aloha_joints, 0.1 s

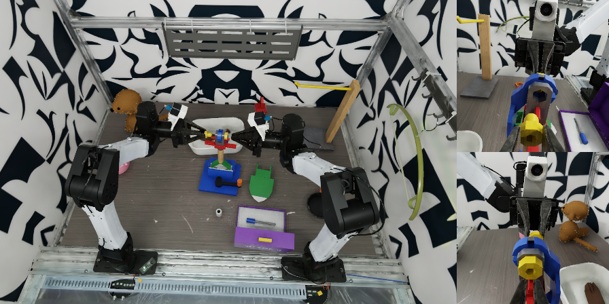R joints 16 95 54 35 -67 -4, 347 -40 261, 12 99 -5, 99 -12 -2, 7. L joints -10 106 63 38 85 0, 366 70 252, -8 -100 -1, -99 8 8, 21. Camera -169 -36 925, 56 2 -82, 4 -100 0
[-0.170, 1.856, 1.094, 0.671, 1.481, 0.005, 0.23, 0.285, 1.654, 0.939, 0.617, -1.168, -0.076, 0.08]

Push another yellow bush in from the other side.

[-0.195, 1.839, 1.090, 0.707, 1.476, -0.009, 0.00, 0.285, 1.654, 0.939, 0.617, -1.168, -0.076, 0.08]
